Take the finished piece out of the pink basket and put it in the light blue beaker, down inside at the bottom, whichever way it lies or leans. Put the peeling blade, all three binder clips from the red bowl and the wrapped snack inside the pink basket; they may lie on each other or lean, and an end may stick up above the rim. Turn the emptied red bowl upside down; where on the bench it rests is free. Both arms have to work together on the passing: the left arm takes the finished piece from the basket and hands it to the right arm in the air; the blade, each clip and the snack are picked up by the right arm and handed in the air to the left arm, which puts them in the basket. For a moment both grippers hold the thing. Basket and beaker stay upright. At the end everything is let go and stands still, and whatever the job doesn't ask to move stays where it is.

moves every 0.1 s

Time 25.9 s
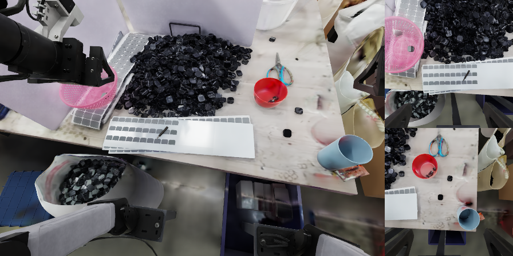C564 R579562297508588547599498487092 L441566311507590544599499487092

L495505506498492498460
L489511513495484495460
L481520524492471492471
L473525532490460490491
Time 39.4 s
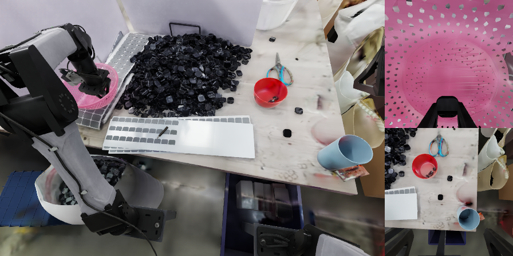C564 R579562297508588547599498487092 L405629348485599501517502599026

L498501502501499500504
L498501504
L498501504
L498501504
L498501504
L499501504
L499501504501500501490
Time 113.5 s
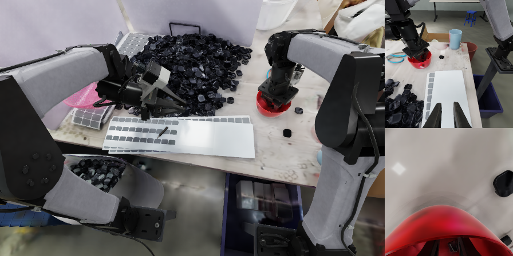C564 R564635334517598494573483434025 L487593308594531487487499401017

R502488504494425507500
R502488504495425507500
R502488505497425507500
R501486508499425507500
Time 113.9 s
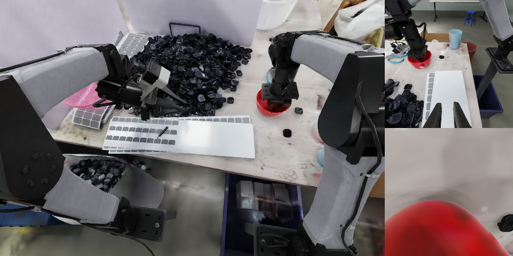C564 R564636333514599493599486500025 L487593308594531487487499401017

R500487508500424508500
R500487508501424508500
R500487507501424508500
R500488507502424507500
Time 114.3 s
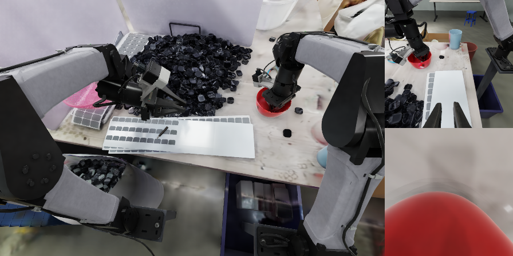C564 R564636333510599494575497566025 L487593308594531487487499401017

R500488507503424507500
R499488507505433506500
R499488508505443507500
R498489508506461506500
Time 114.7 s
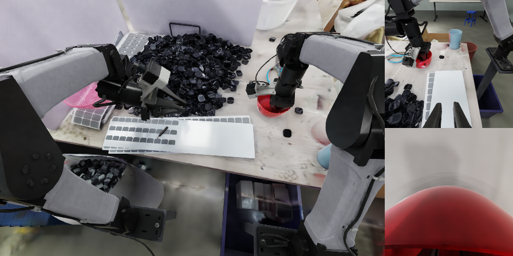C564 R564636332507600495523504597025 L487593308594531487487499401017

R497489508507477505500
R496489508507488504500
R496489508507494503500
R496489507507496503500
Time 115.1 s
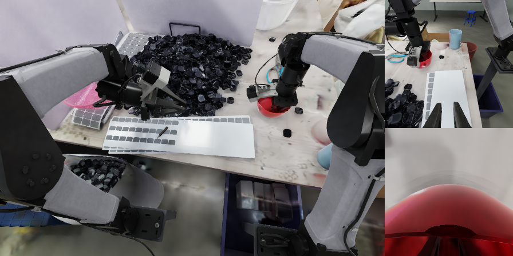C564 R565636332506600495510504599025 L487593308594531487487499401017

R496488507507498503500
R496489507507499503500
R498489507506500502500
R500489506505500500500
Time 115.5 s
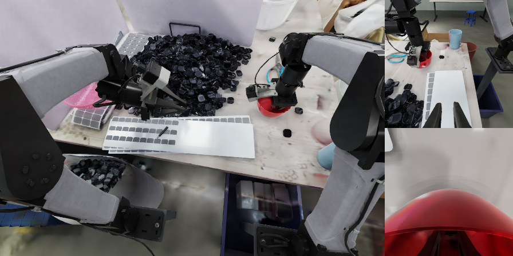C564 R563635333503600500507500600025 L487593308594531487487499401017

R502491504503501500500
R502495502
R502499500
hold
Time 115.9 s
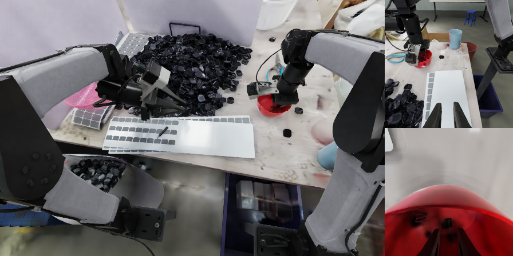C564 R563633334502600502508498600025 L487593308594531487487499401017

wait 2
R502501499499497498500
R503502499499494497500
R504503498498490496500
R505504497497487495500
R505506497497489495500
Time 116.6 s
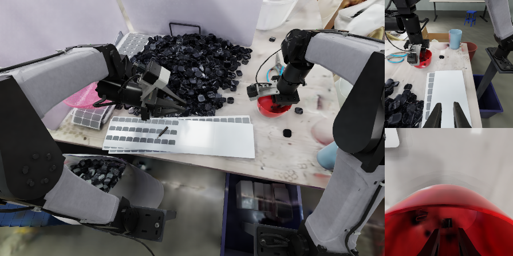C564 R563633334502600502500498600025 L487593308594531487487499401017

R504508497497492495500
R503509497496495496500
R503511498496496496500
R503512498496497496500
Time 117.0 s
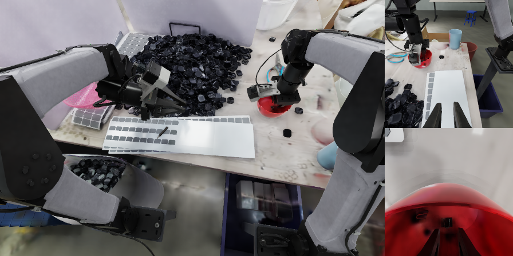C564 R564633334503600502497498600025 L487593308594531487487499401017

R503512497496498496500
R503512497496498497500
R503512498496498497500
R503512497496498497500
R502512498496498497500
R502512498496498497500
R502512498496499497500
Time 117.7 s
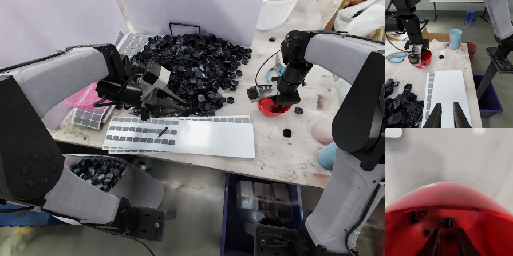C564 R564635333505600501496500600025 L487593308594531487487499401017

R502509498497499498500
R502503498
R501500499
hold
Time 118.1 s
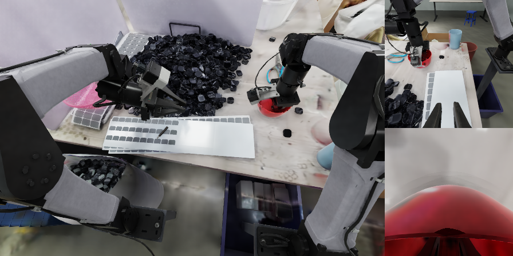C564 R565636333506600499495501600025 L487593308594531487487499401017

hold
hold
R500501499499500500487
R500501499499500500487
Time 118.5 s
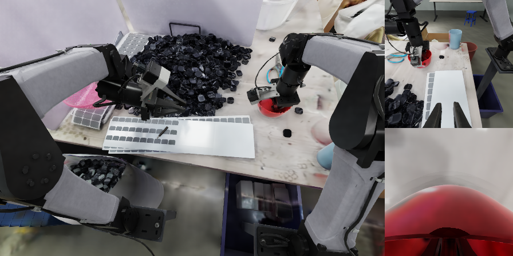C564 R565636333506600499495501600016 L487593308594531487487499401017

R500500499499500500493
R499500498
R499500498
R499500498
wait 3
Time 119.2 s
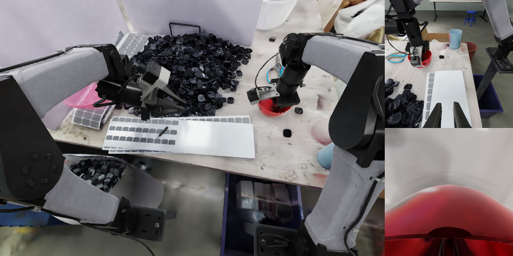C564 R565636333506600498495502600014 L487593308594532487487499401017

hold
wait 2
R499498500 L503500500500500500506
R499496500502500500500 L507500500500500500506
R497484501505500500500 L513499499
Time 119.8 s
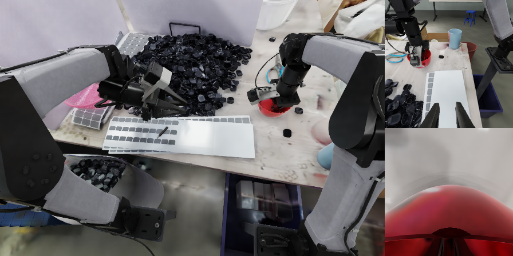C564 R565636333506600498495502600014 L489594308594532486486498401022

R496472502508499500500 L517497498
R494451502513499499500 L520494499
R491430503519498499500 L520493502
R483420497521499507500 L520494504
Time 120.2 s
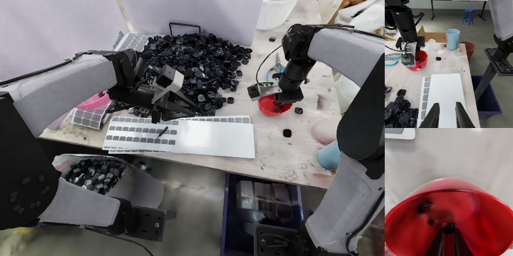C564 R564629333507600504494496600014 L494594306593533485485498401022

R475421490519500516500 L520495505501498498500
R463442476511502530500 L521494506501498498500
R450461467505502542500 L521493506502498498500
R443473461500502550500 L521492506502498498500
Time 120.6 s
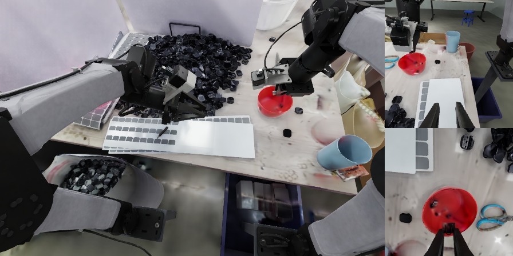C564 R555609327484597517496482598014 L501594305593532484485496401022

R440472461498503554500 L521492506503498498500
R436464464499504557500 L518492507503497499500
R434458465500503558500 L515492507504497499500
R434454464500503558500 L509492508504497499500
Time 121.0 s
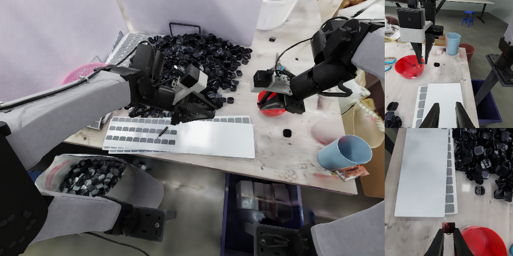C564 R540606314441580511506491599014 L506594304593532484485495401022

R436452466500503559500 L505492508504498498500
R438454473501503554500 L503493507504498498500
R440457481503503549500 L502494506504499499500
R448465495506503536500 L501495505504499499500
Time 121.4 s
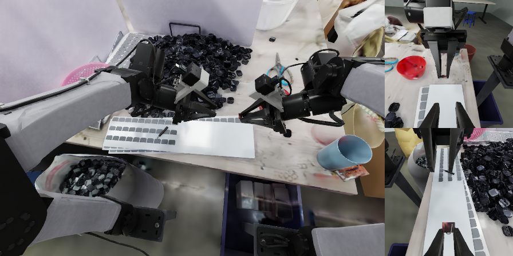C564 R523601303413549508512505599014 L507594305594532485486495401022

R453471503508502525500 L501494504504499499500
R466475511509502516500 L501494504504499499500
R474477511509501512500 L501495503503500499500
R485478509509501510500 L501497502
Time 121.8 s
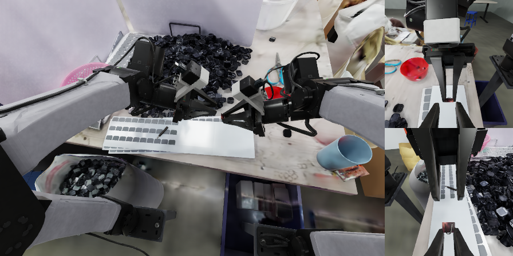C564 R513601304409539510513506599014 L507593306594532487487498401022

R491478505508500509500
R495478501508500508500
R495479499507499508500
R495479497507498508500
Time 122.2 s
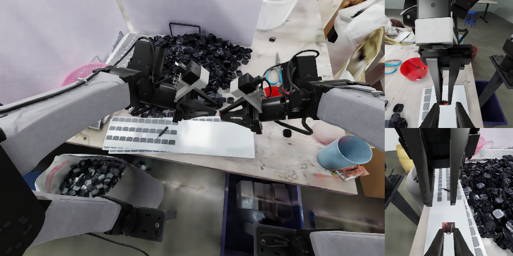C564 R513600306408538512515505599014 L507593306594532487487498401022

R495480496507498508500
R496482497507498507500
R497487498505498505500
R498493500503499503500
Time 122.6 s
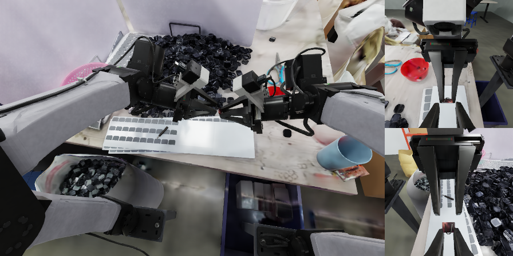C564 R512595305406532513513501599014 L507592306594532487487498401022

R499498500
hold
hold
hold
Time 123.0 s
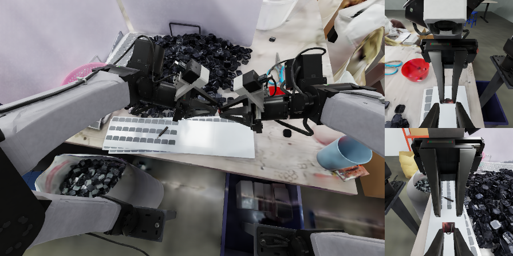C564 R511595305406531512513500599014 L507592306594532487487499401022

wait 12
L502501499
L505501499
L506502498
L507502500
L504503501
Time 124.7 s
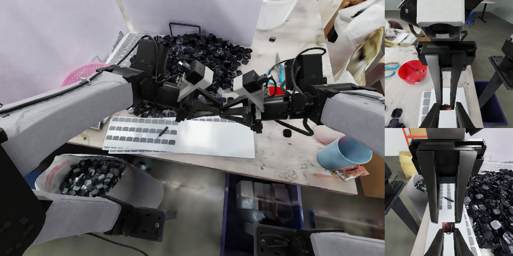C564 R511595305406531512513500599014 L510592305594531485485498401022

L502504502
L500505502
L499505501
L499506501
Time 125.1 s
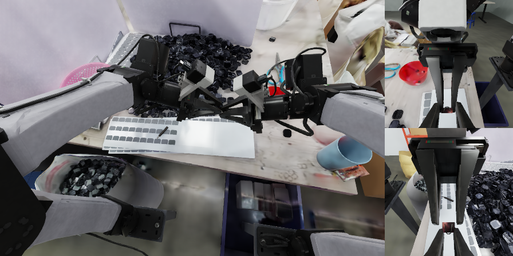C564 R512595305406531513513500599014 L510592306594531486485499401022

L499506501
L499505500
L499503500
hold
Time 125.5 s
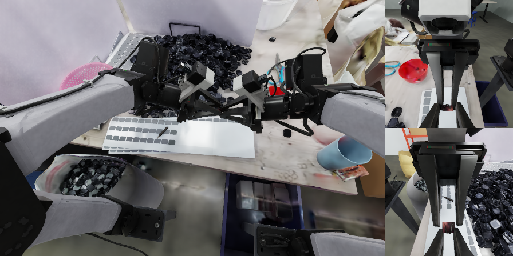C564 R512595305406531513513500599014 L510593306594532487487498401022

hold
L500499500501500500490
L499499499501500500490
L499499499500500500494
